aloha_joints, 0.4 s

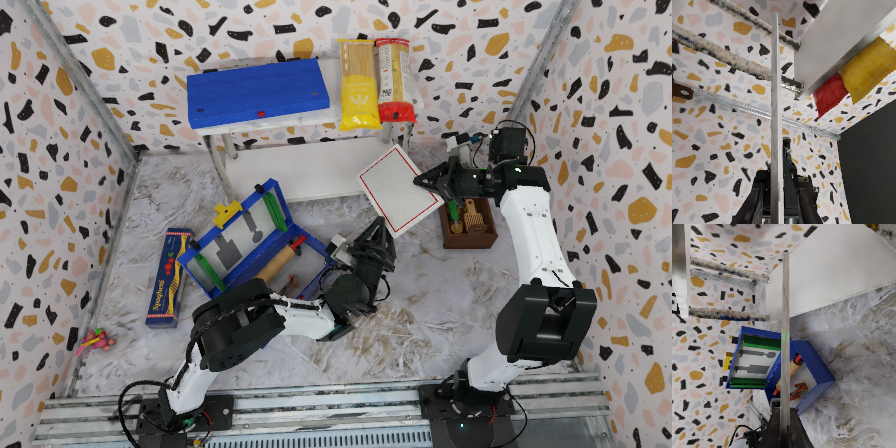R joints -8 93 88 -50 -55 25, 396 -218 277, 44 77 -47, 1 -53 -85, 5. L joints -66 123 66 76 -42 -106, 323 -136 228, 90 -36 24, -1 53 85, 24. Camera -121 -12 949, 53 -3 -85, -5 -100 0
[-1.145, 2.152, 1.144, 1.327, -0.739, -1.845, 0.25, -0.135, 1.627, 1.538, -0.875, -0.954, 0.436, 0.05]

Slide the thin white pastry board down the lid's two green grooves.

[-1.132, 2.163, 1.184, 1.278, -0.719, -1.859, 0.25, -0.135, 1.627, 1.538, -0.875, -0.954, 0.436, 0.00]
